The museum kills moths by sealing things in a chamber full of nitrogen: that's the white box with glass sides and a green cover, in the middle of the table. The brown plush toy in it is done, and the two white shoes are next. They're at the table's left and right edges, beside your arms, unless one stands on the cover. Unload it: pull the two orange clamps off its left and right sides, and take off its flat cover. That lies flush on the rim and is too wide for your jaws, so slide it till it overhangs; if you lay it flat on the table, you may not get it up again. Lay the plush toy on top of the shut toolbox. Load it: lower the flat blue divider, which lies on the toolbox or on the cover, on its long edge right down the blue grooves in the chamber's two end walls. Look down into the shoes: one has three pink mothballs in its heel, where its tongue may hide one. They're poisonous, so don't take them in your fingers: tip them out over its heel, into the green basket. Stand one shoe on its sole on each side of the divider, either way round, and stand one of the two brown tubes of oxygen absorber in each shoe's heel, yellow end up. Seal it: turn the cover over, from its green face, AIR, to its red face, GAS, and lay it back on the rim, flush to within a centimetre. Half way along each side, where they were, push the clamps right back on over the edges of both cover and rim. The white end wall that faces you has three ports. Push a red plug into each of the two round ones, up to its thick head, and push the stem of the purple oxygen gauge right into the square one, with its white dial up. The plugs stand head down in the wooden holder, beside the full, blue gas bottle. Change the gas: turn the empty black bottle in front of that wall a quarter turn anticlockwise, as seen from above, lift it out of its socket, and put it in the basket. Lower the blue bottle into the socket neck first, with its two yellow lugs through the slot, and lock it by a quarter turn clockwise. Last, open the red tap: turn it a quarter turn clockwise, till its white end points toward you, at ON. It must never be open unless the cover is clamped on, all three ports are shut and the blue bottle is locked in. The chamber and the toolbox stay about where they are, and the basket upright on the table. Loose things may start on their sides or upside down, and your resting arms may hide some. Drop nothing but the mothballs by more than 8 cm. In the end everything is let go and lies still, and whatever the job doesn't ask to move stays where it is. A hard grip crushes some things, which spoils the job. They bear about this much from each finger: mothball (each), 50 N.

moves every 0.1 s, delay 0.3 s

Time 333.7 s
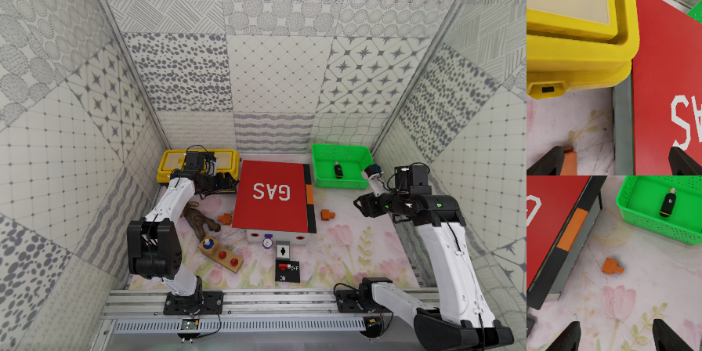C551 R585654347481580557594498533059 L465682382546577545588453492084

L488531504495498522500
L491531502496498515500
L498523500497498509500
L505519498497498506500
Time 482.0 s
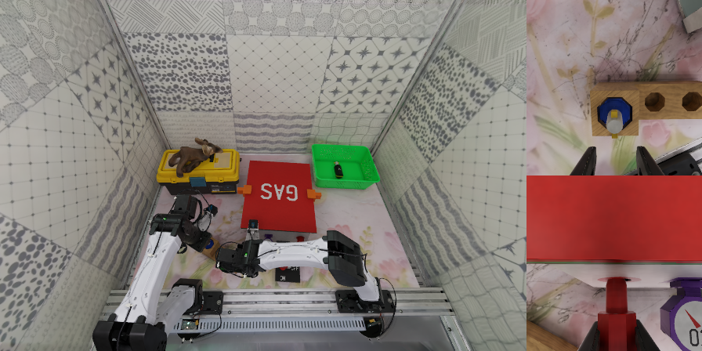C551 R494705328504577564600499496025 L448691326512597523587501450034

hold
R500500498
hold
R500499502
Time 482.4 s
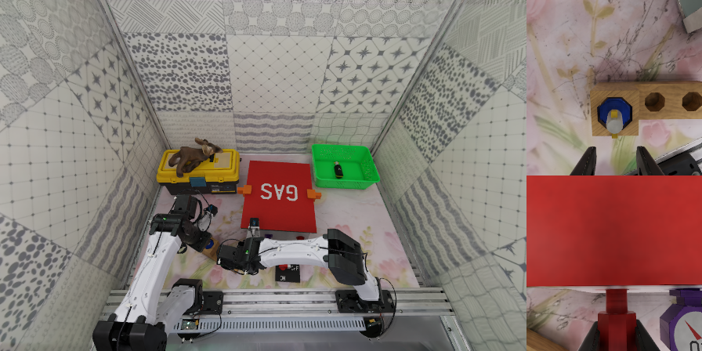C551 R494705330504577564600500494025 L448691326512597523587501450034

R501498505502500499490
R501498508
R501498509
R501497511502501500490
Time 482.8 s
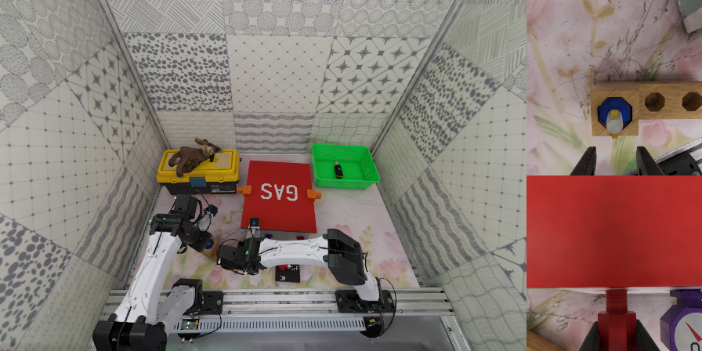C551 R494705330504577564600500494025 L448691326512597523587501450034

R502497512
R502497512503501500490
R502496512503501500490
R502495512504501500490
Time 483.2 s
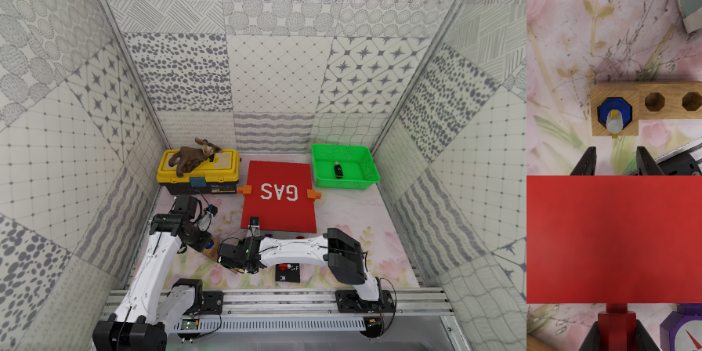C551 R494705332504576564600500494025 L448691326512597523587501450034

R502494512504501500490
R502494511504502500490
R503493511504502500490
R503493510504502500490
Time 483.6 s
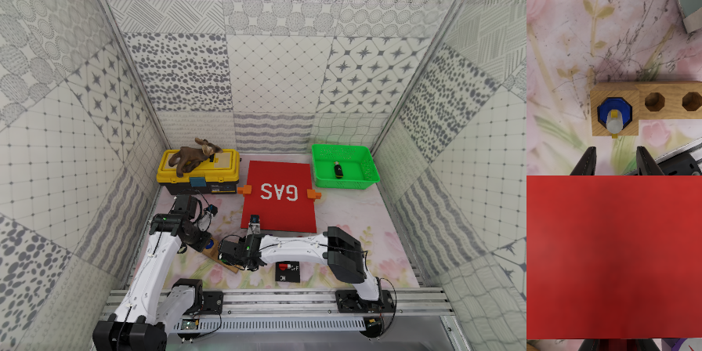C551 R494705334504576565600500494025 L448691326512597523587501450034

R503493510504502500490
R503493510504502500490
R503493510504502500490
R503493510504502500490
R503493510504502500490
R503494510504502500490
R503494510504502500490
R503494509504502500514 L501505505501499499500
R503494509504502500509 L502510509502498499500
R503494509504502500508 L502515510
R501498503 L503518509
R501499501 L503518509
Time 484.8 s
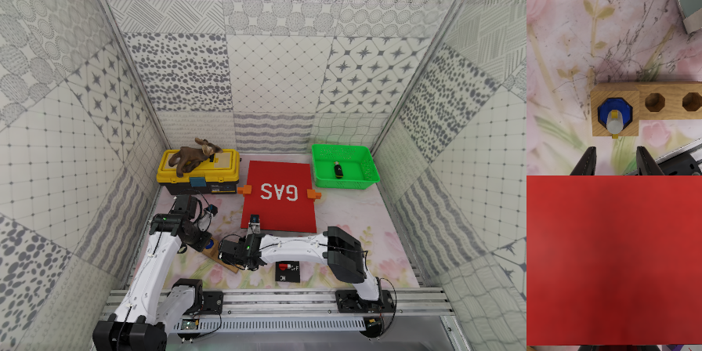C551 R494705335504575566600500494031 L448692327512596524587501451034

R500499500500500500500 L503518509
R500499499 L503519506500499500500
R499500497 L503520503499499500500
R499500496499500500500 L502514502
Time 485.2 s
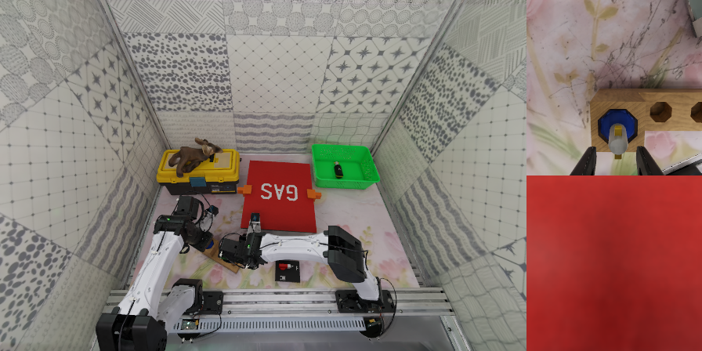C551 R495704336504574567600500493034 L449697328513596524588500452034

R499500495 L501508501
R498501494498499500500 L501504502
R498501492 L501503501
R498501491 L501503500
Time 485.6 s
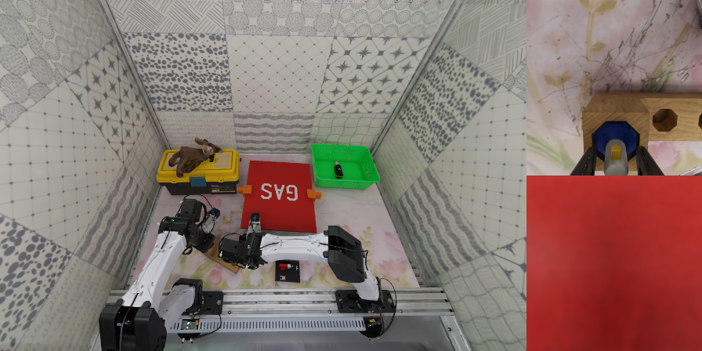C551 R495704336504574567600500493034 L449702329513597523588499453034

R498501490497499500500 L500503500
R497502489497499500500 L500503500
R497502488496498500500 L499502500
R497496483496498500500
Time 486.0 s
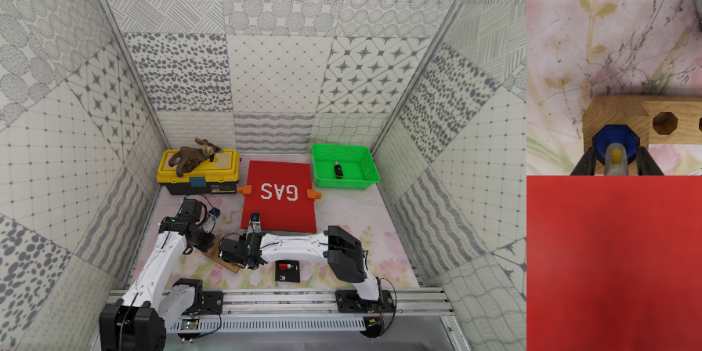C551 R495704336504574567600500493034 L450702329513596523588500453034

R496490479496498500500
R496491479496498500500
R495490478496498501500
R495493477495498501500
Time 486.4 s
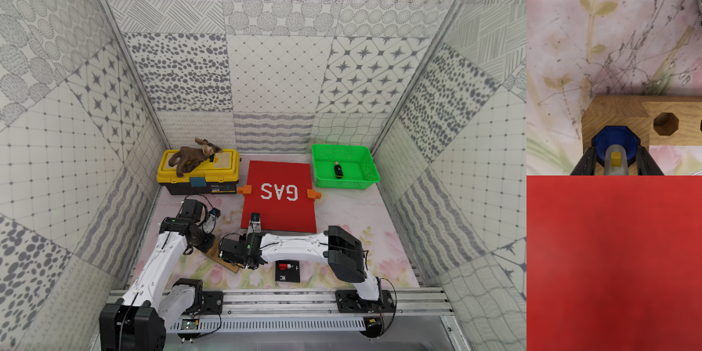C551 R495703336505573568600500493034 L450702329513596523588500453034

R494494475494498501500
R493496473493497501500
R493499472493497500500
R494501471492497500500
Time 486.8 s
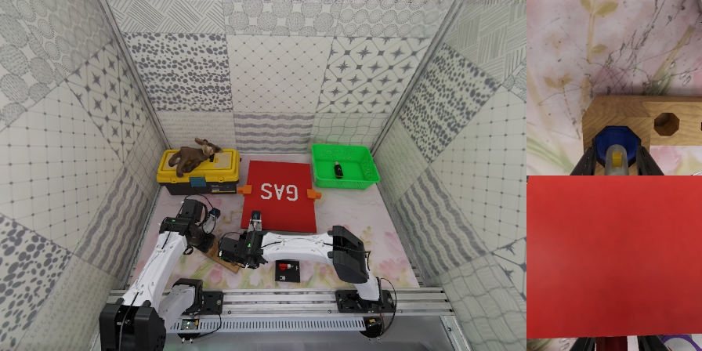C551 R495698336506572570600500492034 L450702329512596523588500453034

R494502471492497500500
R494503472492497500500
R494505473492497500500
R494506475492497500500
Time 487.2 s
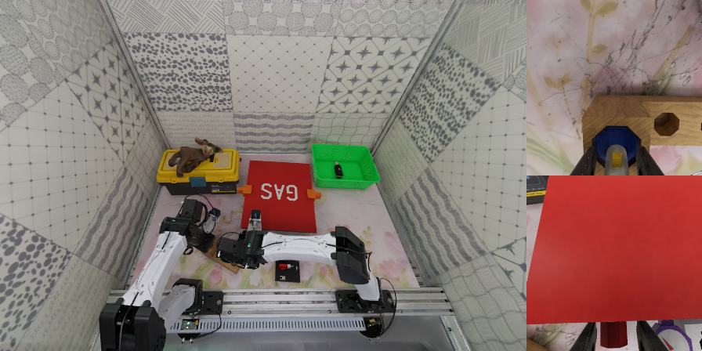C551 R495694334505571570600501492034 L450702329512596523588500453034

R494508476492497500500
R493509476492497501500
R493510476491497501500
R493510476491497501500
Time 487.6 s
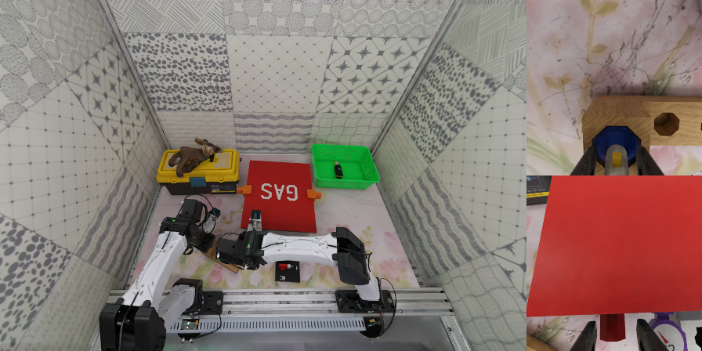C551 R496693334506571570600500491034 L450702329512597523588500453034

R493509478492497501500
R495510483492498501500
R498509490493499500500
R499508495495500500500
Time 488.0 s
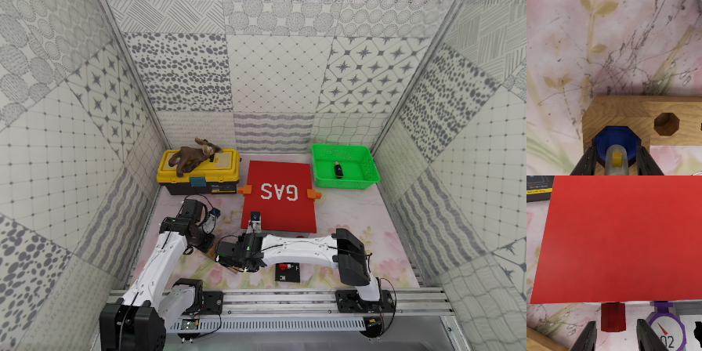C551 R494693330504572569600501493034 L450702329512597523588500453034

R500506498497500499500
R500504500
R500503501
R500503501
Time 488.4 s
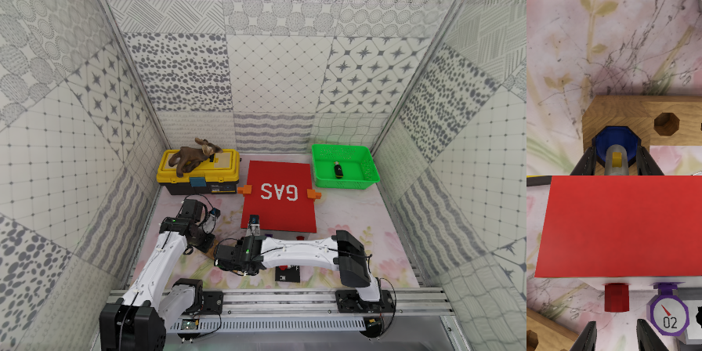C551 R494694328503575566600501494034 L450702329512597523588500453034

R500503502
R501504502
R501504502
R500504501
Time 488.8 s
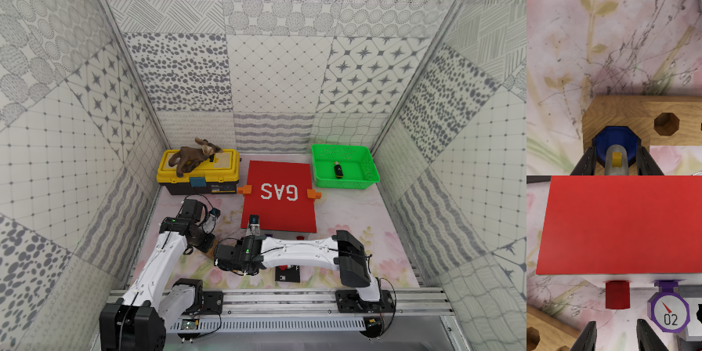C551 R494694327503576565600501494034 L450702329512597523588500453034

R500504501
R500504501
R500502501
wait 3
L500500500499500500466
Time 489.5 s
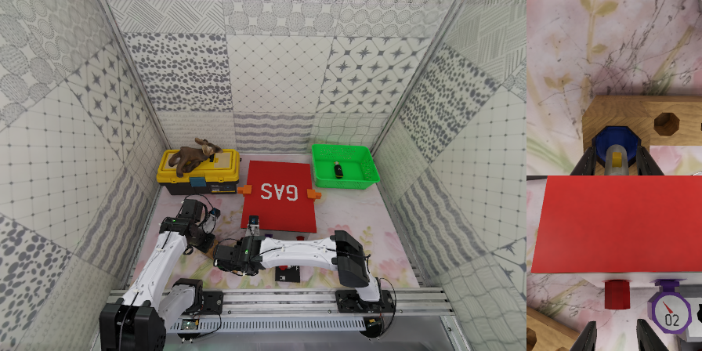C551 R494695327504576565600500494034 L450702329512597523588500453034

L500500500500500500466
L500500500500500500486
L500500500500500500485
L500500500500500500485
hold
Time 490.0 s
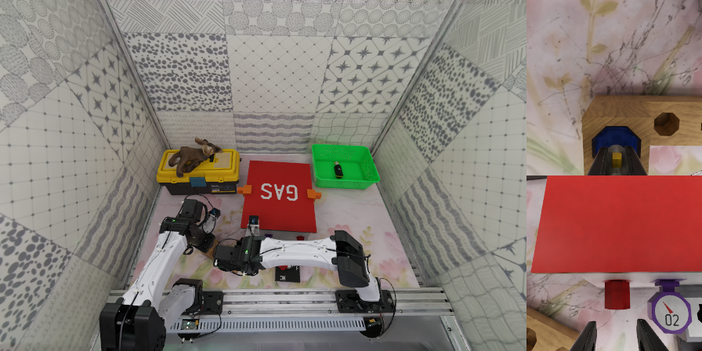C551 R494695327504576565600500494034 L450702329512597523588500453015

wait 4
R507489499504494504540 L500480500
R514479499508487507540 L500461499
R519470498511484510529 L501447500
R511456499512482515509 L501443500
R500456499512483516505 L501455497
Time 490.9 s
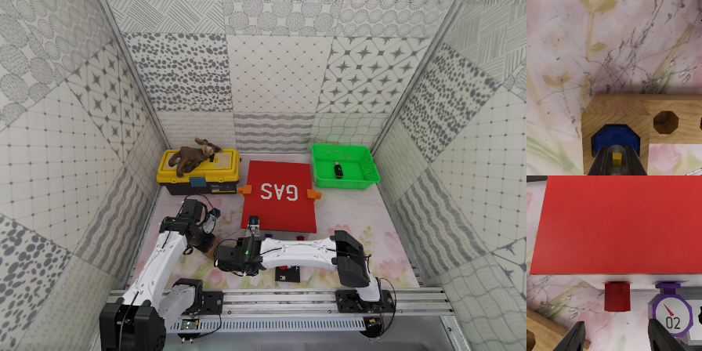C551 R497698327503575566600498497073 L450699329512597522588499453015

R502462498512481515500 L510465496496499492490
R506467496513479514500 L520471495493498485490
R510466495514477514500 L529477494491497478490
R508459495515477517500 L535478494491496474490
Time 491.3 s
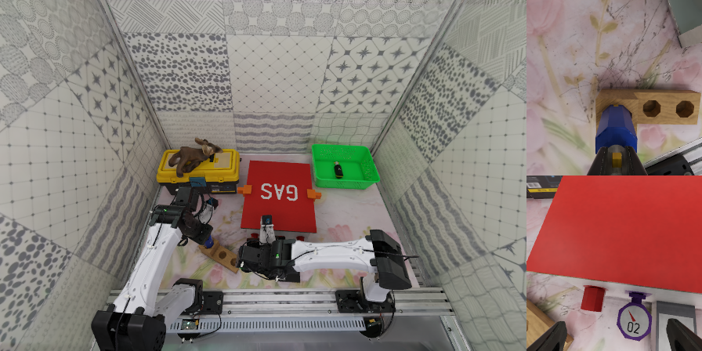C551 R503688328485567573599508513082 L450684330513596523588499453016

R505457496516476518500 L537479494492495472490
R505459495516475518500 L539478496492495471490
R505461494515474517500 L540476498492494470490
R505461494515473517500 L541475499492494469490
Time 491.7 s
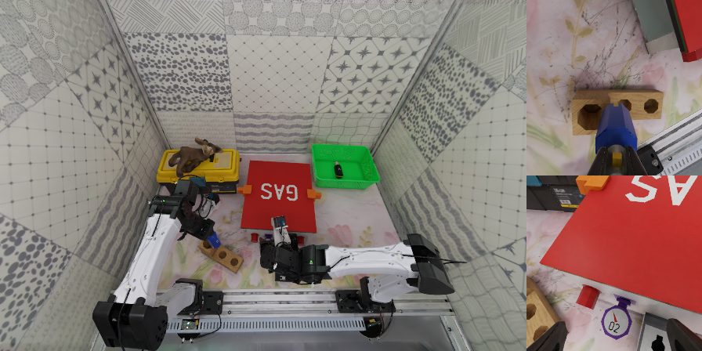C551 R511682327467557575594513532082 L457680329528595515587481455016

R505460493515473518500 L541474499493494469490
R506461491516472517500 L541473499493495469490
R506462488517471517500 L541473500493495469490
R507462486518470517500 L541475500492495468490
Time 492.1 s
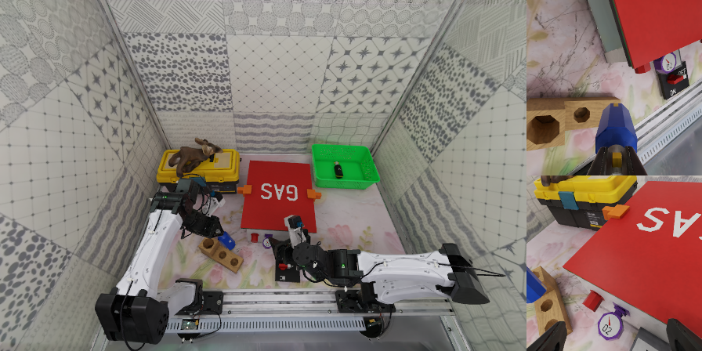C551 R518674327444540572582518554082 L468677327553585508581453465016

R507463484518468516500 L541476499491496468490
R508463481519468516500 L540475499491496468490
R508465478520467516500 L540472499493496467490
R507468474520465515500 L539470499494496467490
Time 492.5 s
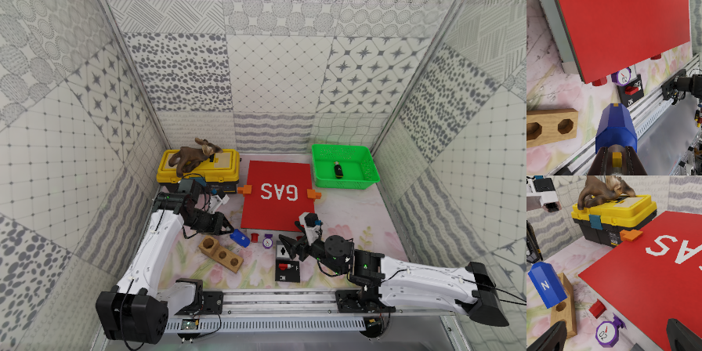C551 R524669328429525565570520569082 L476673327570571506570434474016

R508470472521464514500 L539467500494496467490
R509469468522463515500 L538464502495496467490
R509473465523463514500 L537463503495496467490
R511474462524462514500 L536461504495496467490
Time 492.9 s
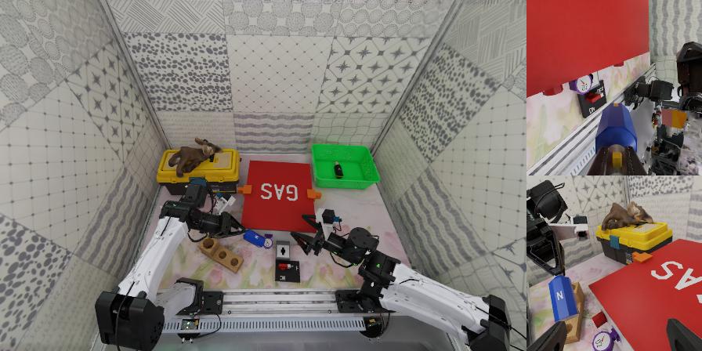C551 R532662330415506552552517584082 L488670326587549504549414487016

R505477463520468511500 L525462506499498474490
R500480464516475508500 L523460507501498475490
R496481464513481505500 L521459506502498476490
R498485472511487504500 L521463501502499477490
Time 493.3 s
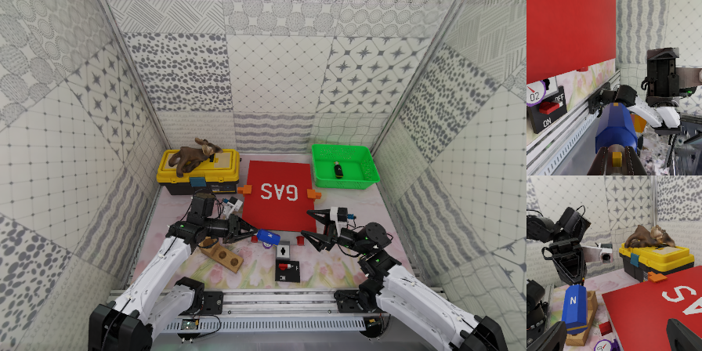C551 R537659330406491533532511594082 L498669325596527506527404500016

R499490478508490502500 L514465502504498483490
R500493481506492502500 L511464505506497484490
R500496485505494501500 L509469505506496486490
R500498490503496501500 L510475503505497487490
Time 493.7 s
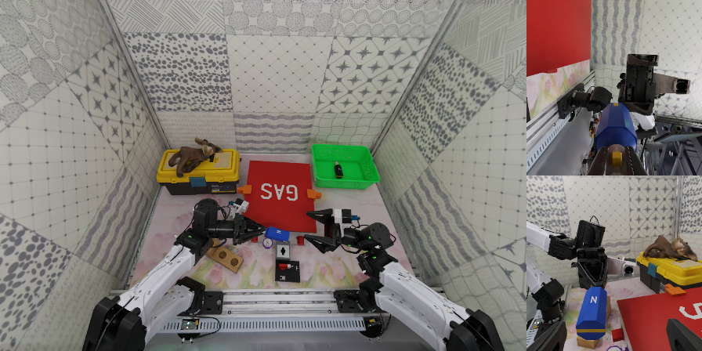C551 R536656325403486521521505598082 L504665325599511506511401507016

R499500496 L509477502504497487490
L508476503505497487490
R499503501 L507476503505496487490
R500503502 L505476502506496488490
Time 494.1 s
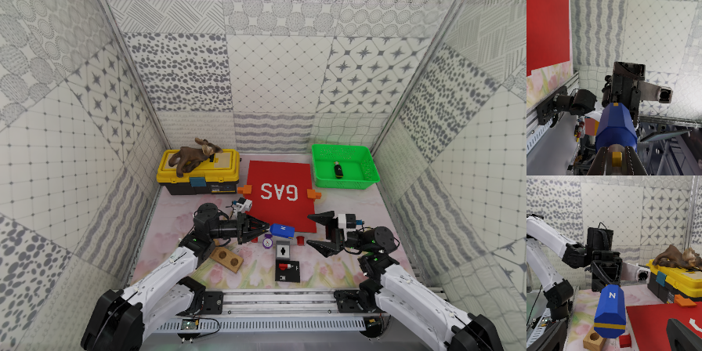C551 R537654321403483515516499599082 L507662326600504507503400508016

R500502502 L503477502507497490490
R500502503 L500479502507497492490
R500501503 L499482502507498494490
R500501502 L499484500506499495490
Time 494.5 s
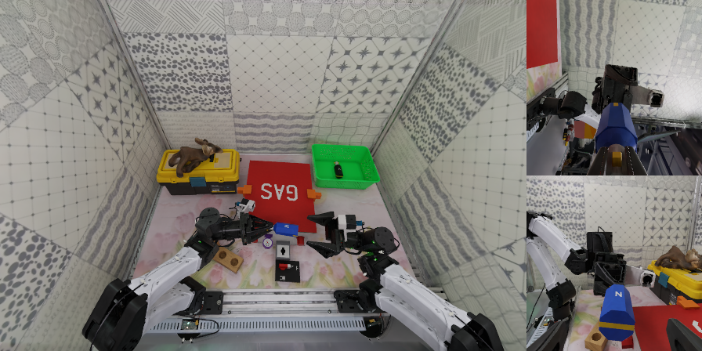C551 R536654320402483514514499599082 L509661326600497509496401511016

L499485500506499496490
L499487500506499496490
L500490500505499497490
L500492499504499498490
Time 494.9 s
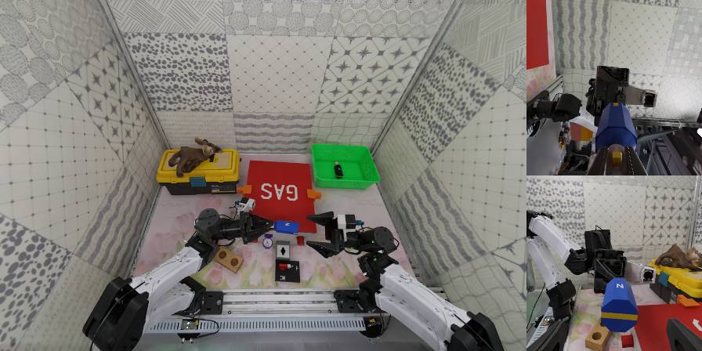C551 R536654320402483514514500599082 L509658326599494510493401509016

R501498501 L500495499
R501498501 L500497500
L500498500
hold
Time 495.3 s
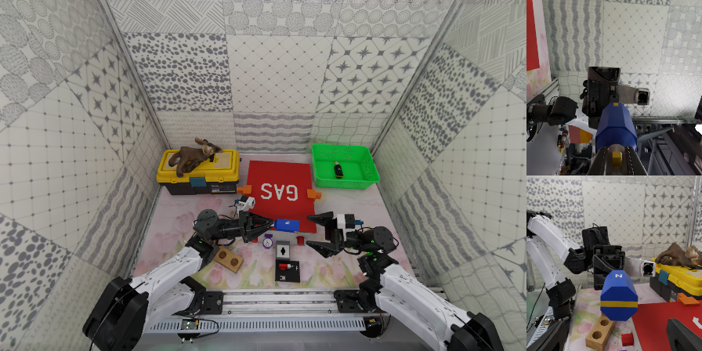C551 R536655321402484515515501599082 L510656326599491511490401505016

hold
hold
hold
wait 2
R497498501
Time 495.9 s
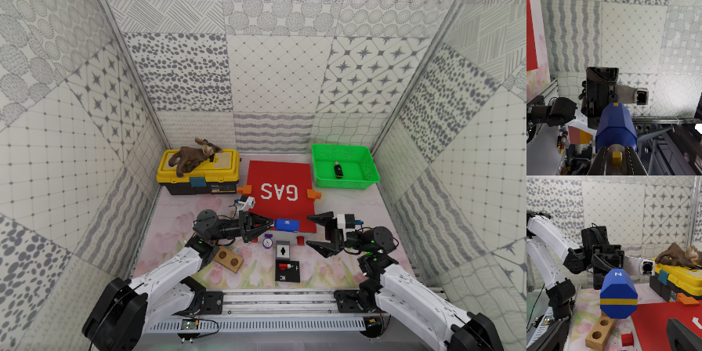C551 R536655321402484515515501599082 L509656326599490511490401504016

R495498503500502501500
R494498506
R492497505
R491496505
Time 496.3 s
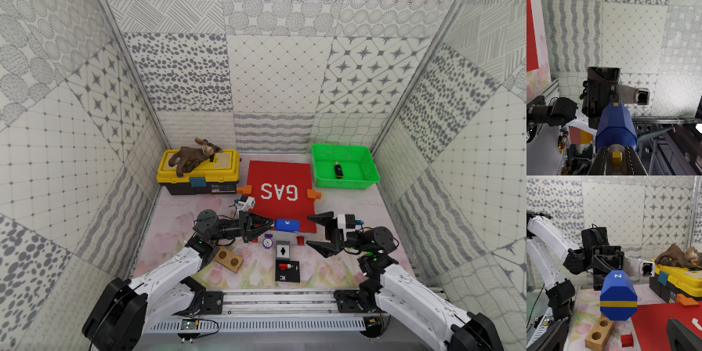C551 R536654321403483515515501599082 L509656326599491511490401504016

R492494504
R492492504502501501500
R491492504503501501500
R491492502503501501500
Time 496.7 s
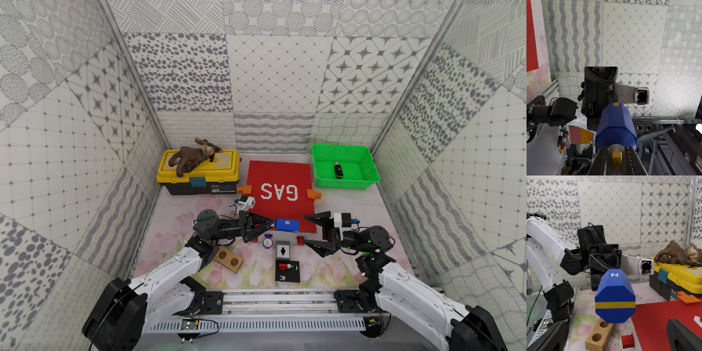C551 R534655322403484516516504599082 L510656326599491511490401504016

R491491502503501501500
R492491502504501501500
R492491503504501501500
R491492503504501500500
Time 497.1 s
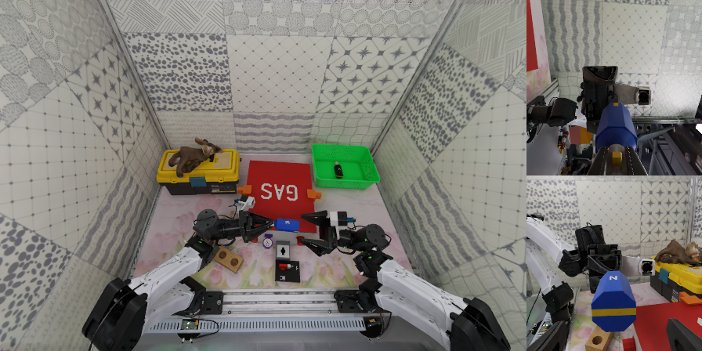C551 R531655322403484517516505599082 L510656326599491511490401504016

R491491502504501501500
R492491502504500501500
R491493502503500500500
R490493501503499500500
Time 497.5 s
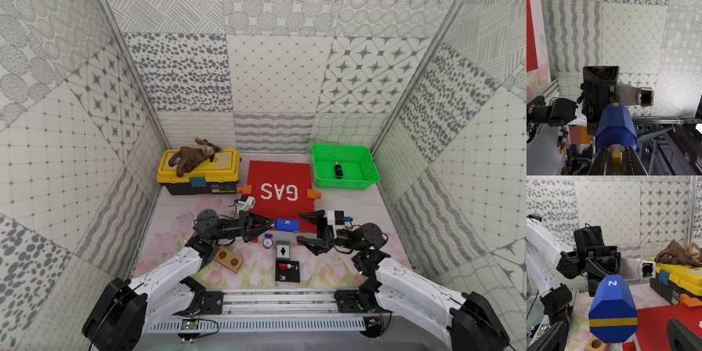C551 R529655323403484517517505598082 L510656326599491511490401504016

R490492499503499500500
R494493499503499500500
R497493500503500501500
R498494500503500501500
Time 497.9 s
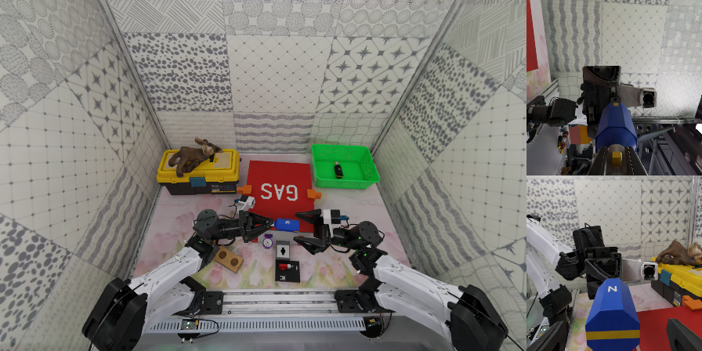C551 R527655323403485517516506599082 L510656326599491511490401504016

R498495500503500500500
R498495500503500500500
R498495499503499500500
R498498500
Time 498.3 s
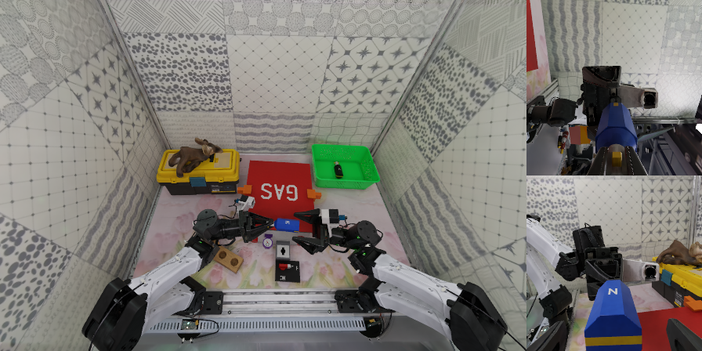C551 R526655323403484517516506599082 L510656326599491511490401504016

hold
hold
R500499498
R500498498
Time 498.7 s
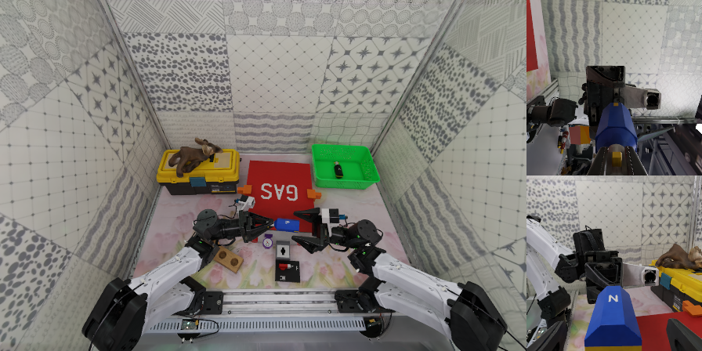C551 R525654324403484516516504599082 L510656326599491511490401504016

R500498498
R500499498
hold
hold
hold
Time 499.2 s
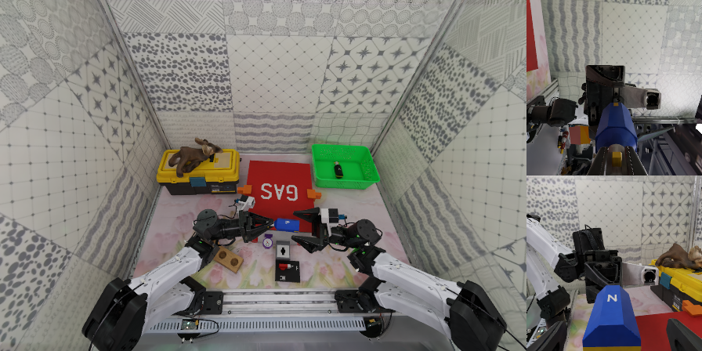C551 R525653324403484516516503599082 L510656326599491511490401504016

R500500499500500500460
R500500499500500500460
R500500500500501500460
R500501501500501500460
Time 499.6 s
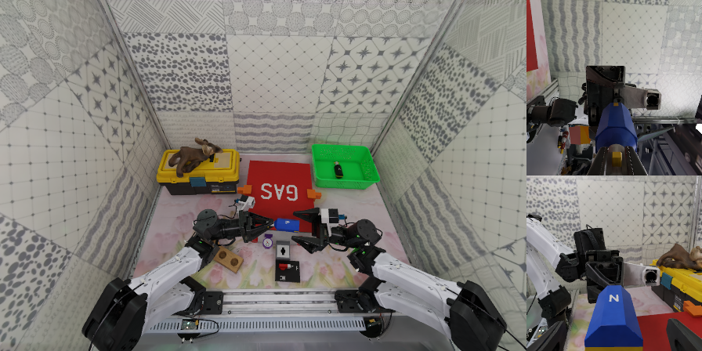C551 R525653323403484515515503599073 L510656326599491511490401504016

R500502501499501500465
R500502501499501500465
R500502501499501500465
R500502501
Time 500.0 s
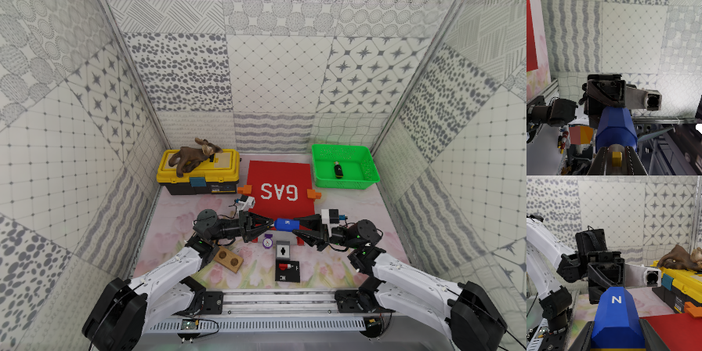C551 R525653323402484515515503599036 L510656326599491511490401504016

R500502501
R500502502
R500502502
R500502502
R500502501
R500502501
R500502501
R500502501 L500500500499501500519
R500502501 L500500500499501500519
R500502501 L500501500499501500516
R501502501 L500502500
R501502500 L500503500
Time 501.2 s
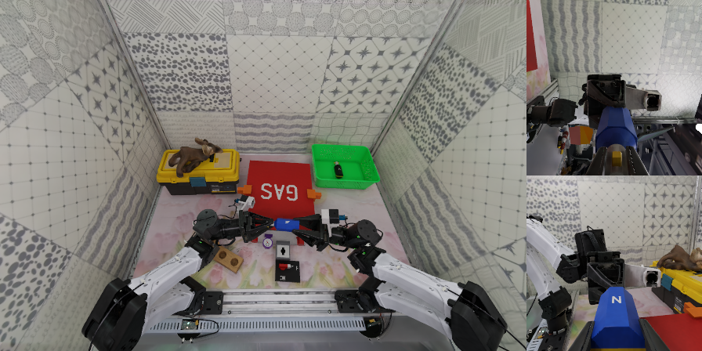C551 R525653323403483516515503599036 L510655326599491511490401504025

R501502500 L500504500
L500504500
L500503499
L486504498
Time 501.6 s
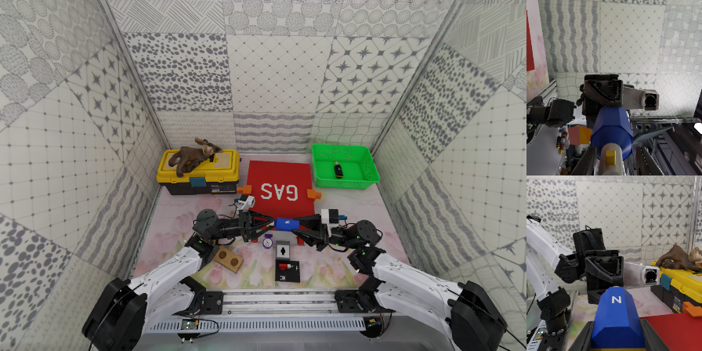C551 R525653323403484516516503599036 L510655326599490511490401504033

L471505496
R499502499500498492490 L462506498503499507500
R498504500499498484490 L462509495505501514500
R497504501499498478490 L470511496506502520500
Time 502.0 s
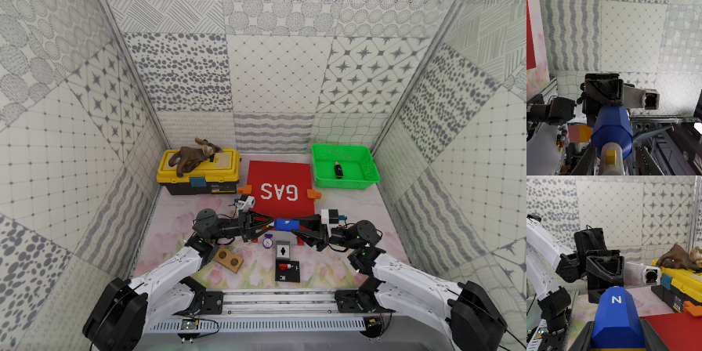C551 R525653323403484516516503599036 L508655327599490511490401504033

R497503500500498475490 L475512499506503524500
R497515499498498472490 L478518500504503526500
R498525498497498470490 L477524499503502528500
R498529498496497469490 L474525498504501529500
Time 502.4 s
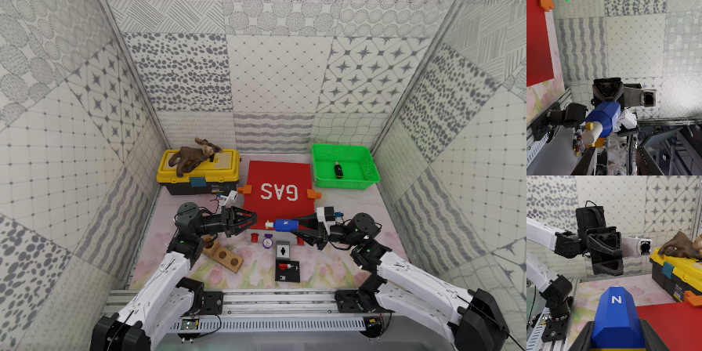C551 R524652324401499515515502599036 L494651330599501517503400492033

R498529497497497469490 L472525497505501530500
R499527496498497470490 L471524495506501531500
R501526495499497471490 L471521491507501531500
R502523496499497471490 L472521490506501530500
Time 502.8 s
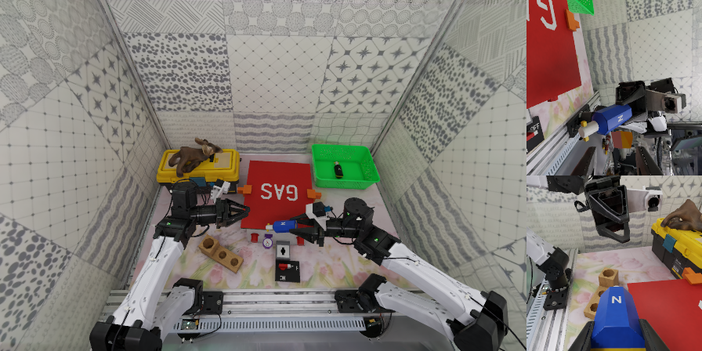C551 R523658325405527513514502599036 L488652335595523520526405485033

R503523497500497471490 L472519493506500530500
R503522497500497471490 L471517496506500529500
R504523496500497472490 L471515499506499529500
R504523497500497472490 L469513500506499529500
